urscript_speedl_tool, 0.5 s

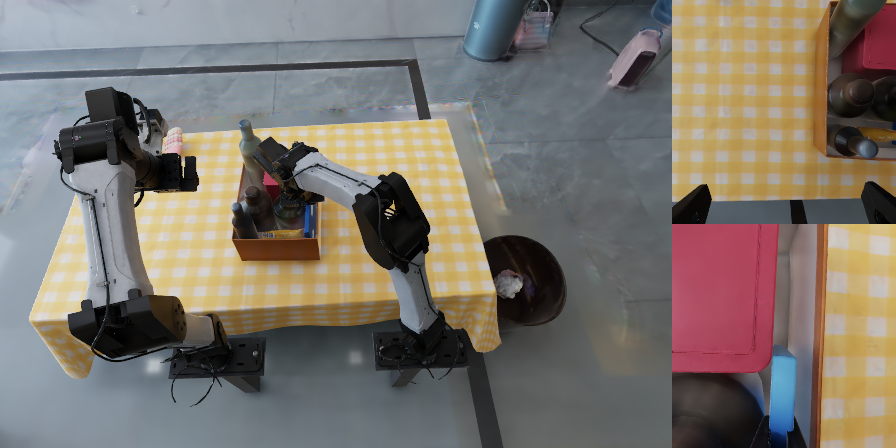R -78 777 561, 10 90 43, 99 -13 3, 9. L -332 584 458, -3 89 45, 100 0 5, 95. Camera 893, -1 85 52, 100 1 0

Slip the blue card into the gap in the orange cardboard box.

speedl(in_tool([0.000, -0.001, 0.000, 0.00, 0.00, 0.00]), a=5) # right
rq_move(255) # right
speedl(in_tool([0.000, 0.000, 0.000, 0.00, 0.00, 0.00]), a=5) # left
rq_move(0) # left
